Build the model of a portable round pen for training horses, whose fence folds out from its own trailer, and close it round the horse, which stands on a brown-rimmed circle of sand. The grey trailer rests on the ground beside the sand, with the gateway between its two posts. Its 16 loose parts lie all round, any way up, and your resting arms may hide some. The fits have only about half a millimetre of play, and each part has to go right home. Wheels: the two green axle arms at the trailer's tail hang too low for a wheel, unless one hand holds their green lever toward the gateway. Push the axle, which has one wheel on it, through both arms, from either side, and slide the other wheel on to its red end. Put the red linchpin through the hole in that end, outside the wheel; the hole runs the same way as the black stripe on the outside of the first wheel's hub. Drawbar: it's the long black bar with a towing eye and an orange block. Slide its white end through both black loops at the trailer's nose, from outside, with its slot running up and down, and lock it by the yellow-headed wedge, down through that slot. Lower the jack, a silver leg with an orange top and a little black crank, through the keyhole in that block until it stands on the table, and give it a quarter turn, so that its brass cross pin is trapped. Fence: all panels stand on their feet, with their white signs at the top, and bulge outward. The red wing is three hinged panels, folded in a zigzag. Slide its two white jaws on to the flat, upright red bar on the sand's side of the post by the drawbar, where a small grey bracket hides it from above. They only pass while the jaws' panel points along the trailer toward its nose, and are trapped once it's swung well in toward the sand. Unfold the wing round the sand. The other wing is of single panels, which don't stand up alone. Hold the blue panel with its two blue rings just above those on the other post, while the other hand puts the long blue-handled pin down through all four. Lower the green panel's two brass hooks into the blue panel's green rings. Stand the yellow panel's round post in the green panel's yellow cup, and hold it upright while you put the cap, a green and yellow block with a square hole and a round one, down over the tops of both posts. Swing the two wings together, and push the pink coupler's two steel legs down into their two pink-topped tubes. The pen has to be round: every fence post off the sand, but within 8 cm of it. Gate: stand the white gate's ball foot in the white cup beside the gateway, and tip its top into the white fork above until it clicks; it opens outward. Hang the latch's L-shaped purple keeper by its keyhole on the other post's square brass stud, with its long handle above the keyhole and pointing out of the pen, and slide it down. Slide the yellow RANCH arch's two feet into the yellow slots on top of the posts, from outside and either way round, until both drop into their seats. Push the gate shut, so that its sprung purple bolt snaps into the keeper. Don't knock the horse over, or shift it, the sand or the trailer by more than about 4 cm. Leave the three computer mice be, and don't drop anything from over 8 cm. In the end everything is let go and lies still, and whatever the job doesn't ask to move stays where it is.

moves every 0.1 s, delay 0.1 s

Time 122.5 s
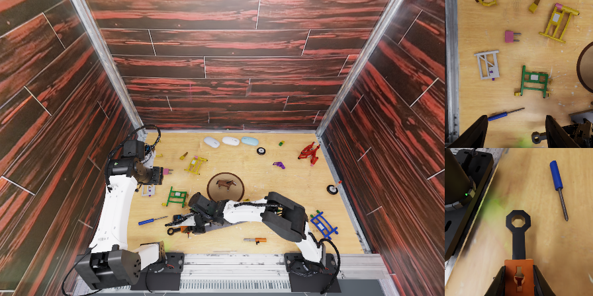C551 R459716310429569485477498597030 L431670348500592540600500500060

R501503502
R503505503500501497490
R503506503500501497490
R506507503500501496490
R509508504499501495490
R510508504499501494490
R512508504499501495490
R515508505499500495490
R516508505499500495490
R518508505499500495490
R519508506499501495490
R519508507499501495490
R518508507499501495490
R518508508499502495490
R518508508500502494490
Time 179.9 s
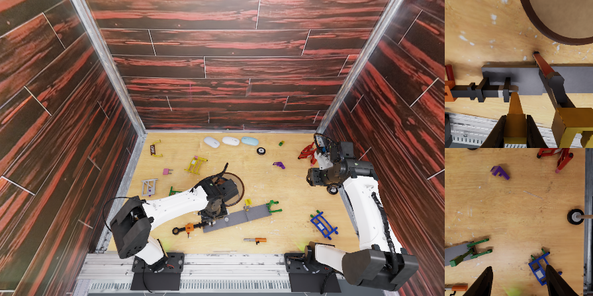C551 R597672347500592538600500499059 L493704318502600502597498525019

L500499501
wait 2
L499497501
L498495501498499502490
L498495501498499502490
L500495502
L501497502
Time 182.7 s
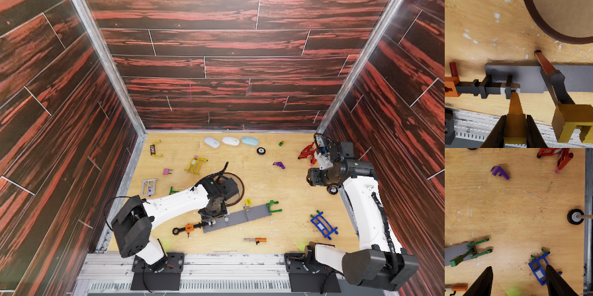C551 R597672347500592538600500499059 L492702318500600499597500526019

L502503498
L501502498
L501502498
L500502498
L500502498
L500501498
L499501498
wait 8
L499501499
hold
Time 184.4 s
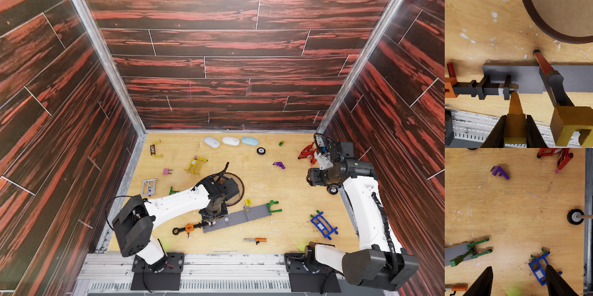C551 R597672347500592538600500499059 L493703318500600499597500526019

hold
hold
hold
L499501500
hold
L499501501
L499501502
L500501502
L500502502
L500500500
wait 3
L500502500
L500503500
L500504500
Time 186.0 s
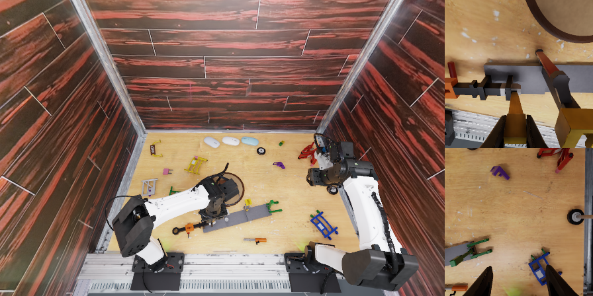C551 R597672347500592538600500499059 L492704318500600499597500525019

L500504500
L500504500
L500504500
L500504500
L500504500
L500504500
L499504500
L499504500
L500504500
L500504500
L500504500
L500504500
L499504500
L499504500
L499504500
L499504500
L500504501
L500504501
L500504501
L501504500
L501505500
L501505500
L501505499
L500505499
L499505498
L499505498
L498505498
L498505499
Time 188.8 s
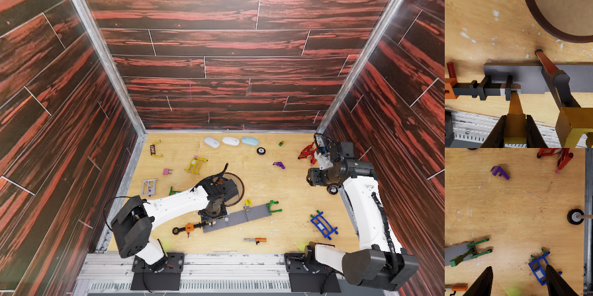C551 R597672347500592538600500499059 L492704318501600499597499525019

L498505499
L499504500
L498504500
L498504501
L499505501
L499505502
L499505502
L500505502
L500505502
L501505502
L501506502
L502506502
L502506502
L502506502
L502507501
L502507500
L502507500
L502508500
L502508499
L501508499
L501508498
L501508498
L500508498
L500508498
L499508497
L499507497
L498507497
L498506498
L498506498
L498506498
L497505499
L497505499
L497505500
L497505500
L497505500
L498505500
L498505501
L498505501
L499505501
L499505501
L499505502
L500505502
L500505502
L501505502
L501505502
L502505502
L502505502
L503505502
L503506502
L504506502
L504505502
L504505502
L504505502
L504505501
L504505501
L504505501
L504505500
L504505500
L503505499
L503505499
L503505499
L502505499
L502505499
L501505499
L501505499
L500505499
L500505499
L500505499
L499506499
L499506500
L498505500
L498505500
L498505501
L498505501
L498504501
L499504501
L499504501
L499504502
L499504502
L500504503
L500504503
L501504503
L501504503
L502504503
L502504503
L503504503
L503504503
L504504503
L504504502
L504504502
L504504502
L504505502
L504505502
L504504502
L504504501
L504504501
L504504501
L504505500
L503505500
L503505500
L502505499
L502505499
L502505499
L501505499
L501506499
L500506499
L499506499
L499506499
L498505499
L498505500
L497505500
L498505501
L498505501
L498504501
L499504501
L499504501
L499504502
L499504502
L500504502
L500504503
L500504503
L501504503
L501504503
L502504503
L502504503
L503505503
L503505503
L504505502
L504505502
L504505502
L504505502
L504505502
L500500500500500500490
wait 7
L500499501
L500498502
L500496503499499500490
L500495503
L501495502
L501495502
L501495502
L501495502
L501495502
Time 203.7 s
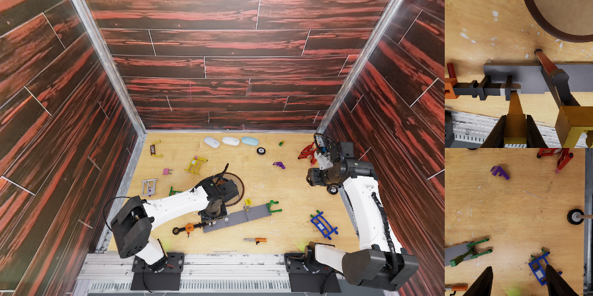C551 R597672347500592538600500499059 L492704318501600500597499525019

L500496502
L499498502
L499499502
hold
hold
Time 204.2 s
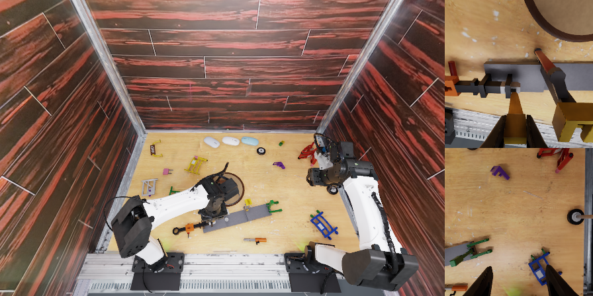C551 R597672347500592538600500499059 L493703318501600499597500525019

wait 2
L500501501
L500502501
L500503502
L500503502
L500503502
L501503501
L501503501
L501503501
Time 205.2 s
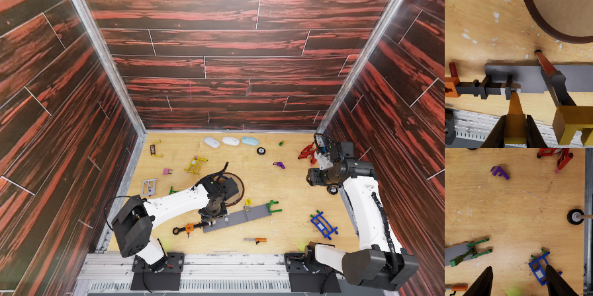C551 R597672347500592538600500499059 L492703318500600499597500525019

L500502500
L499502500
L499502499
L498502499
L498502499
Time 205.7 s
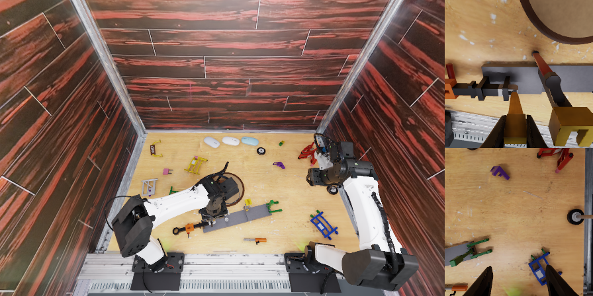C551 R597672347500592538600500499059 L493703319501600499597499525019

L499501499
hold
hold
L500500499
L500499498
L500499498
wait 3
L500499499501500500490
L499499499
L499499499
L500499499
hold
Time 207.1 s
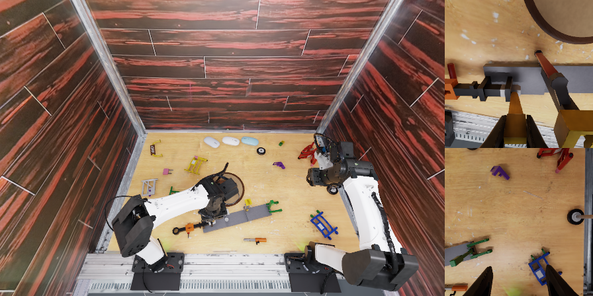C551 R597672347500592538600500499059 L492704318500600499597500525019

hold
hold
hold
hold
hold
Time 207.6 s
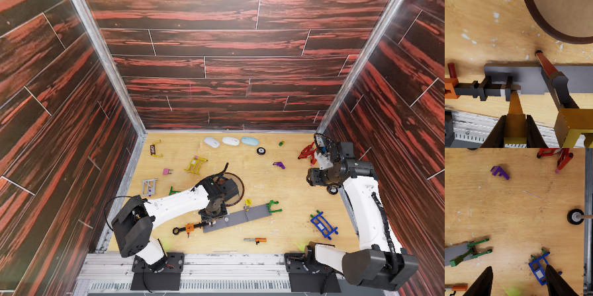C551 R597672347500592538600500499059 L492704318500600500597500525019

L500500500
L501501500
L501502500
L501502501
L501503501
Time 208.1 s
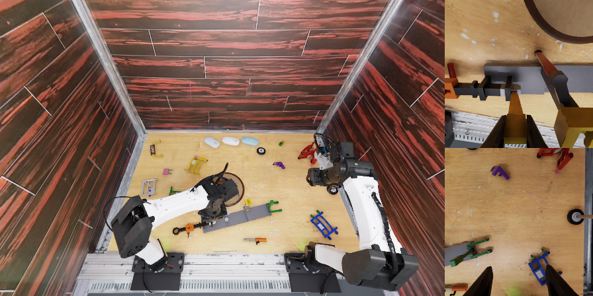C551 R597672347500592538600500499059 L492704318501600500597499525019

L501503501
L501504501
L501505501
L500507501
L499507502500499501490
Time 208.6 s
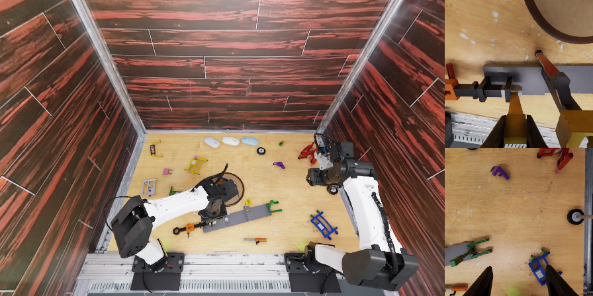C551 R597672347500592538600500499059 L492704318501600500597499525019

L499509502
L499510502
L499509502
L499510501
L499511501
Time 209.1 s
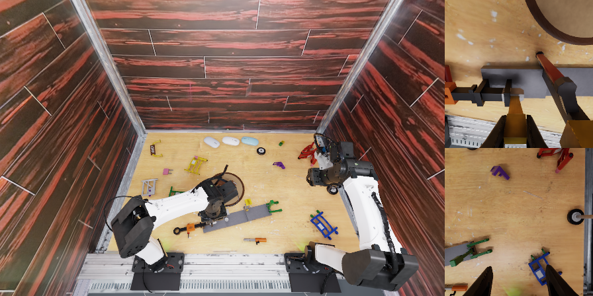C551 R597672347500592538600500499059 L492706318501600500597499526019

L499512501
L499512501
L498511501
L498511501
L498511501
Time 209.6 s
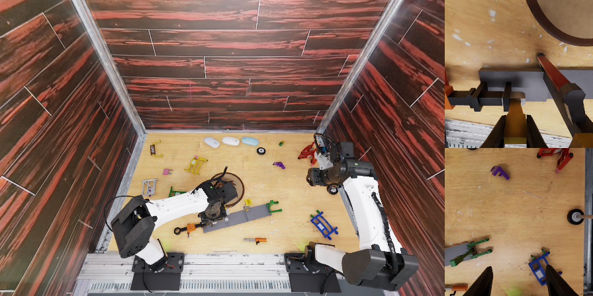C551 R597672347500592538600500499059 L492708318502600501597498526019

L498510501
L498510501
L498509501
L498509501
L498508501
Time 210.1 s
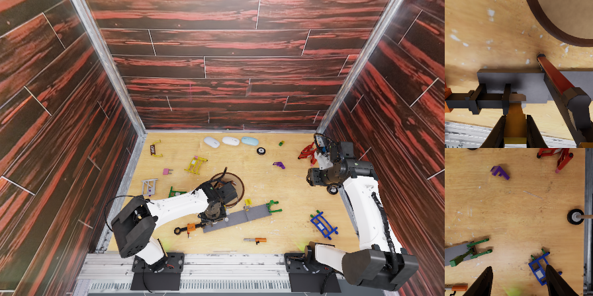C551 R597672347500592538600500499059 L492709318502600501597498526019

L498508501
L498507501
L498507501
L498506501
L499503500
L499502500
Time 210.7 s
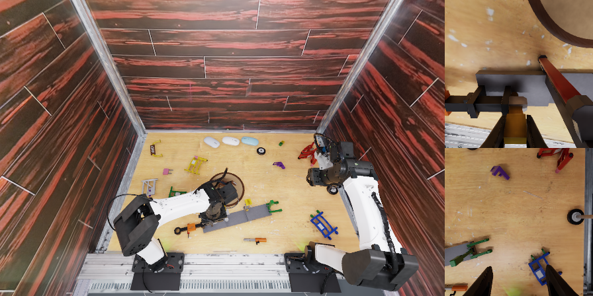C551 R597672347500592538600500499059 L492711318501600501597499526019

L499502500
L500500500500500500490
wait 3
L500501500
L499502500
L499503500499501500490
L499504500
L499504500
L499504500
L499504500
L499504500
L499504500
L499504500
L499504500
L499504500
L499502500
L500500500500500500490
L500500500500500500514
L500501500500500500506
hold
hold
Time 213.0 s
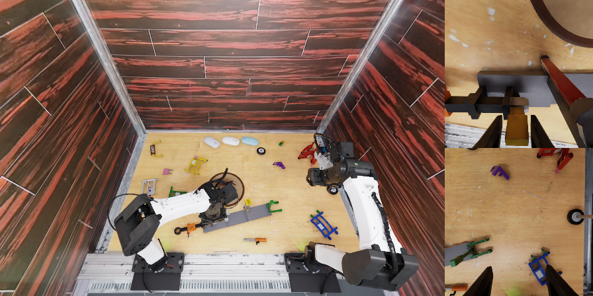C551 R597672347500592538600500499060 L492711318500600500597500525027

L501498501
L501498501
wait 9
R485506502498492499482 L497491497499500501500
R471511505497485498482 L494483495498500502500
R449521504494475497490 L491470495497500499500
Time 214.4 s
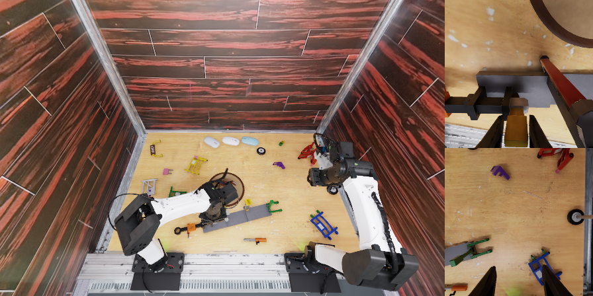C551 R595672347499592538600500502047 L492711318500600500597500525025

R436528502492468497500 L489460497498500497500
R429533494491465496500 L472460496499499490535
R429533488492464495500 L457464494500497485535
R430533478493463494500 L442477489504497482518
R433532472494463493500 L437488485508498482500
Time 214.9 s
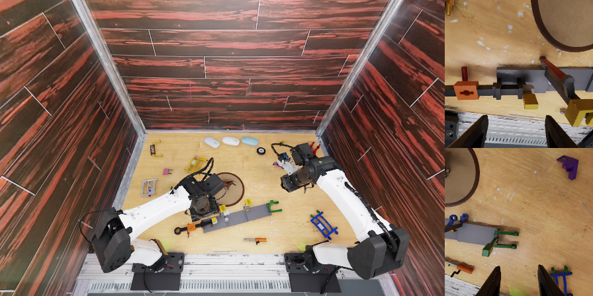C551 R567682345488596524589500546042 L482697320513599505594486531059

R438533464494464493500 L445491495512505489500
R442533459494464492500 L454487509515511496500
R448533452495464492500 L463476529516518506500
R451533447495463491500 L465470540515523513500
R458534441496463491500 L463460548515525517500
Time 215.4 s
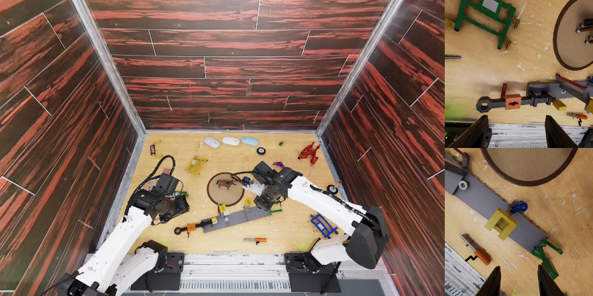C551 R540694328488599508553500585042 L458690323522595524592472529059

R463534439497464491500 L458457552515526519500
R473537443498468493500 L451461547511523521500
R479540450499472494500 L448463542509521522500
R493540466499481494500 L454470533507515518500
R503538479499489493500 L461476526505509513500
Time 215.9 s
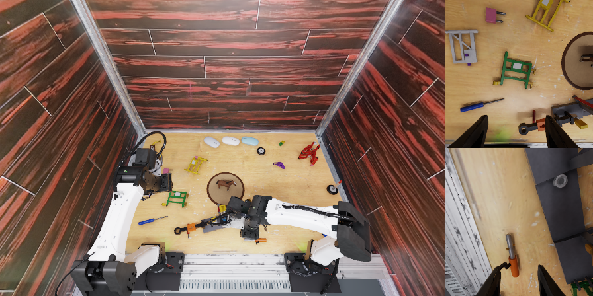C551 R526708304495600500510501600042 L439675343506593536599491507059

R506525491500495495500 L478485515503507508500
R504514497500498497500 L491491510501505504500
R502506499 L499496506501505502500
R503505499 L500496506
R505505498500498497500 L500496506
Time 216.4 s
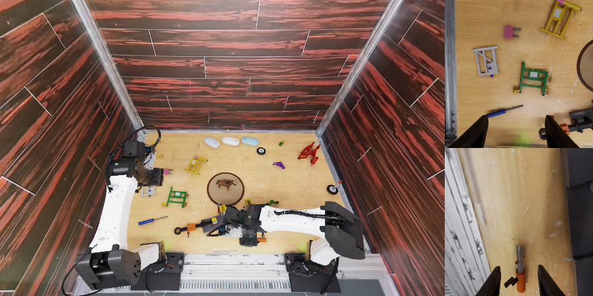C551 R526715301498600499504501600042 L431671347500593538600499501059

R506505498500498497500 L500496506
R506504498500498497500 L500496506
R505503498 L500497505
R503502498 L500498503
R502501499
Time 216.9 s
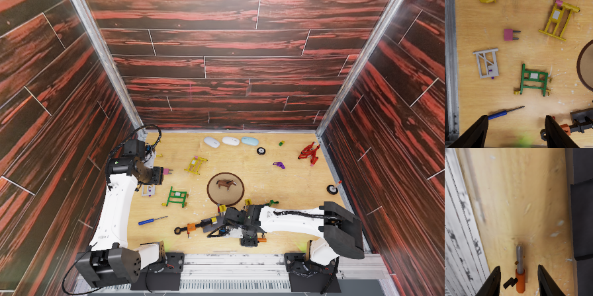C551 R527716301499600499503501600042 L431671348500592538600500500059

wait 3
R500502501
R500505502
R500508502
R500509503
R499508503501500500500
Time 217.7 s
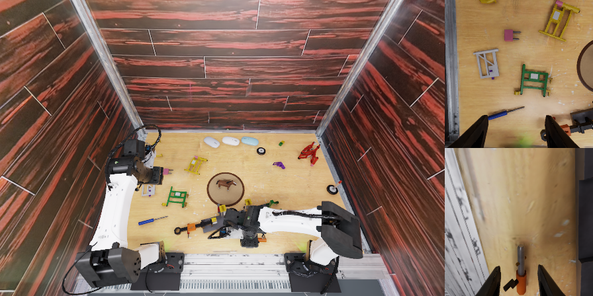C551 R528717300501600499502501600042 L431670348500592538600500500059

R498508503
R498507503
R498508503
R498507503
R497507502
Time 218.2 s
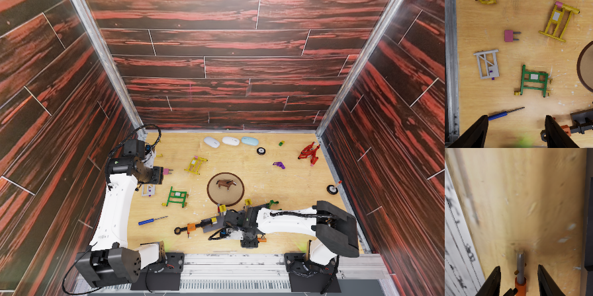C551 R528721300502600499501501600042 L431670348500592539600500500059

R498507502
R498508502
R498508502
R499509502
R498506502
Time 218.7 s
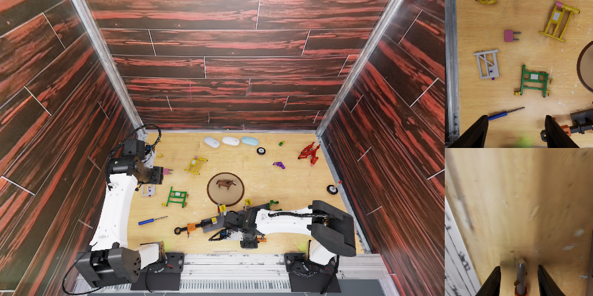C551 R528724300502600499501501600042 L431670348500592539600500500059

R498503502
R497500502
R498500502
R498500502
R499500502
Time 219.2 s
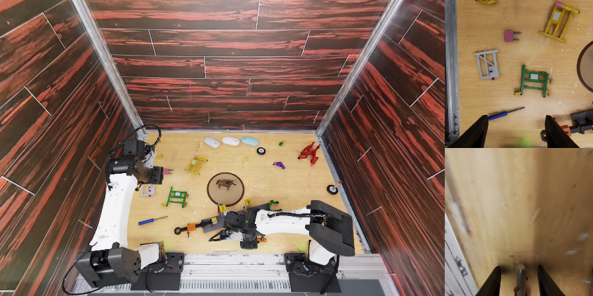C551 R528725300502600499501501600042 L431670348500592539600500500059

R499500502
hold
hold
R500500500500501499469
R500500500500501499469
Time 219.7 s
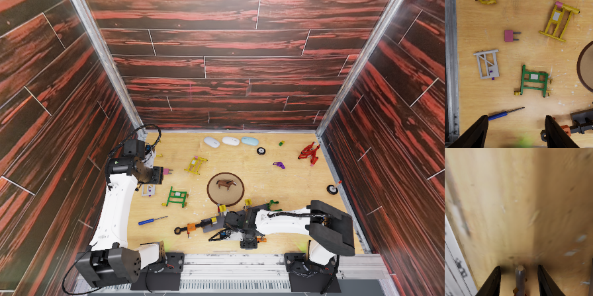C551 R528725300501600500501500600035 L431670348500592539600500500059

R500500500500501499473
R499499500500501500488
R498498501500500501492
R498498501500500501492
R498499500500500501492
R498498500
R498499500
R498499500
R498499500
R499499500
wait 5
R506488498499500497492
R513477496498501493492
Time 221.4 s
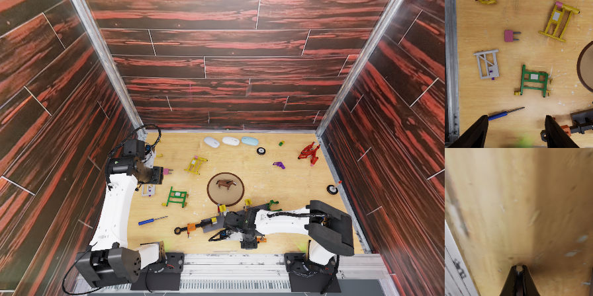C551 R528725300502600500501500600009 L431670348500592539600500500059

R512455496498502494492
R509439496498504496492
R495432502497514504492
R484434507496522510492
R468446520492537517492
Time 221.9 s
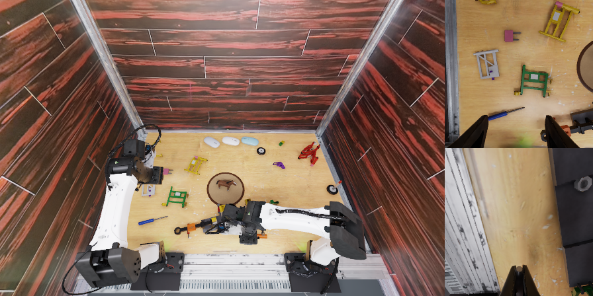C551 R525706302498600500508500600009 L431670348500592539600500500059

R455455530489548523492
R450458540485554527492 L501499503501498499500
R446459547483555530492 L501497507503496498500
R448457553481552532492 L509495524511488491488
R450454556481549534492 L517493540518482485488
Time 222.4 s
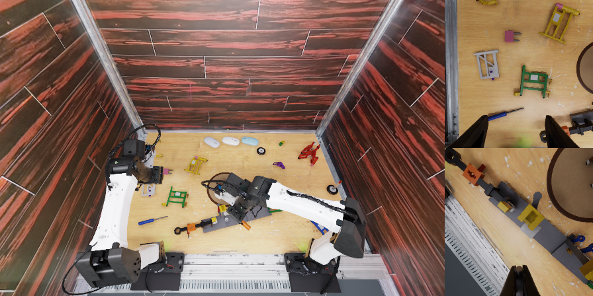C551 R510687319467594501561520577009 L431670349500592540600499502057

R454449562481546537492 L533493555524475473494
R455446566481543539492 L547492563527472464500
R460453574480541543492 L559487562527472454500
R463459580480538546492 L565480560527473448500
R475468583478535548492 L571474549523476441500
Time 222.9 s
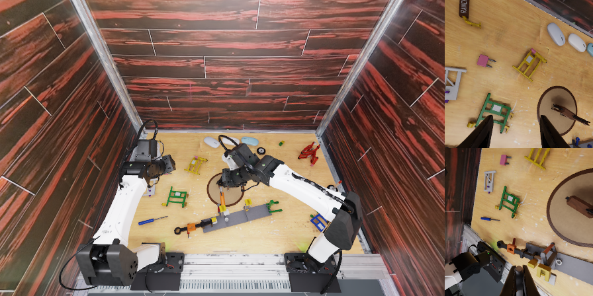C551 R498670345434574515575562523009 L445671366514577562589463526048

R485475583478532549492 L575468540520480437500
R502482578478527548492 L578464526515486433500
R513482573479523547492 L578459514511491430500
R520489558485517537492 L574460499505498432500
R522497545489512527492 L571460488501503435500
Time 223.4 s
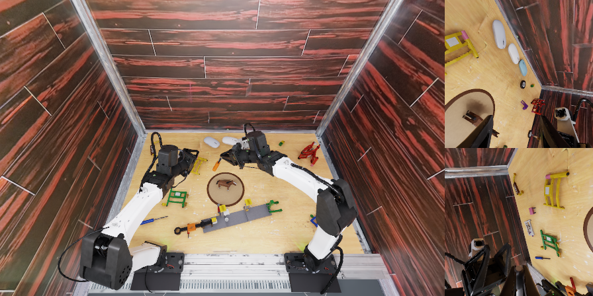C551 R502669377416542535534590472009 L474668375544546577535412532048

R511496523495505518492 L557471482499505450500
R500495509499500511492 L544482479497507464500
R494493501502498507492 L525486486499505478500
R492495499503497505492 L513487493501503487500
R493497499503497504492 L507488497502501492500
